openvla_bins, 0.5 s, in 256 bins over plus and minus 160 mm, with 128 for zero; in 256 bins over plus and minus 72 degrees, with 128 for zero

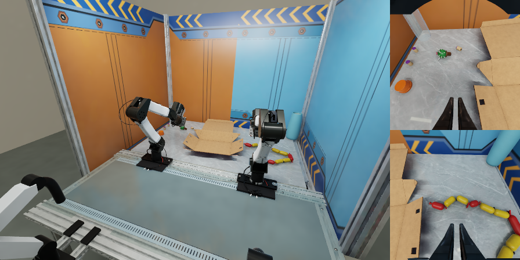R 418 31 1177, 35 30 89, 91 10 -40, 10. L -102 -47 1361, 22 23 95, 95 18 -26, 8. Camera 634, 0 -92 -39

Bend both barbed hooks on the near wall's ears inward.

66 158 80 89 111 141 0 128 168 49 90 123 133 0
